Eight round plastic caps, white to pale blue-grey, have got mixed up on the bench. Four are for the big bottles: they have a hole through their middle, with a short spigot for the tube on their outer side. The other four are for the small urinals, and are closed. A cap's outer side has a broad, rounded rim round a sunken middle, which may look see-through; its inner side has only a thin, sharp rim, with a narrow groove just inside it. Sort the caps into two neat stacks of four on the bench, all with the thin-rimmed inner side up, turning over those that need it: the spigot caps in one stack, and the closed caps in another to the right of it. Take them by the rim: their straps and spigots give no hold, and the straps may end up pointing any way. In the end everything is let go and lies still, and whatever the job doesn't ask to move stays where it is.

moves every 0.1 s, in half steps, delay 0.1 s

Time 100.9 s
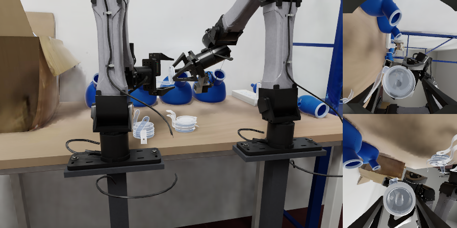C514 R500526482409542495519530407061 L500524481580504560499400507089

L494510506
L494508503
L496506502497498500460
L497502500499498499460
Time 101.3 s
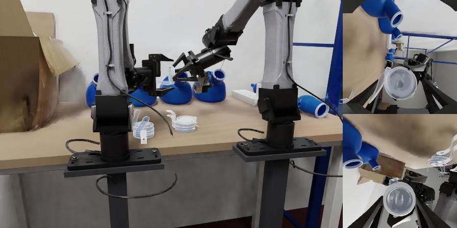C514 R500526482409542495519530407061 L500525482579505561499400508079

L500502500499500499480
L500500500500500500488
L500500500500500500488
L500500500500500500488
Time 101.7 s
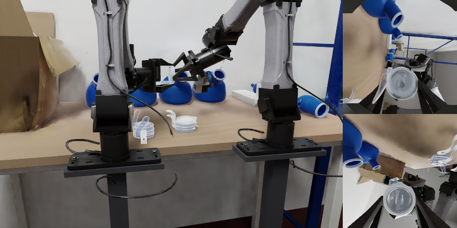C514 R500526483409541495519531407061 L500525482579505561499400509062

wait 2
R500504500499500499530
R500504500499500499530
R500502500499500499519
hold
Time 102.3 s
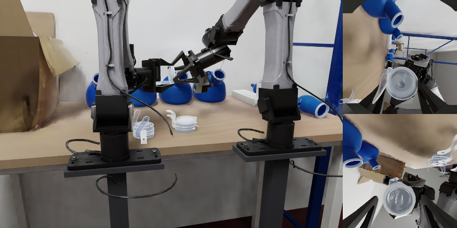C514 R500526482409541495519531407090 L500525482579505561499400509062

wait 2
R516502504 L483502492
R533502506 L464504485
R551498510 L455514460
R564494517 L460526429
